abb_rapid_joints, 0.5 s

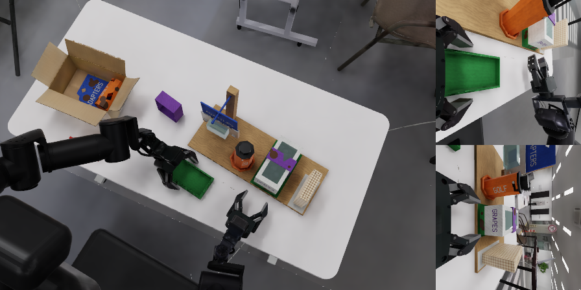R joints 5 -34 33 -79 -36 -23 -24, 454 -300 45, 97 -5 -25, -6 -100 0, 65. L joints -38 14 -63 -59 5 8 -50, 419 -76 14, -6 -72 -69, -100 8 1, 97. Camera 188 -314 1340, 27 15 -95, 49 -87 0
T_ROB_R: MoveAbsJ [5.2,-34.1,33.1,-78.7,-36.1,-23.2,-24.0], vmax, fine, tool0;
T_ROB_R: g_MoveTo 65.2;
T_ROB_L: MoveAbsJ [-38.3,14.1,-63.4,-58.9,4.8,8.4,-50.0], vmax, fine, tool0;
T_ROB_L: g_MoveTo 97.0;

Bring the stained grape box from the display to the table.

T_ROB_R: MoveAbsJ [5.3,-34.2,33.0,-78.4,-36.2,-23.3,-23.9], vmax, fine, tool0;
T_ROB_R: g_MoveTo 65.8;
T_ROB_L: MoveAbsJ [-39.2,14.5,-65.2,-59.0,6.6,8.3,-49.0], vmax, fine, tool0;
T_ROB_L: g_MoveTo 97.6;
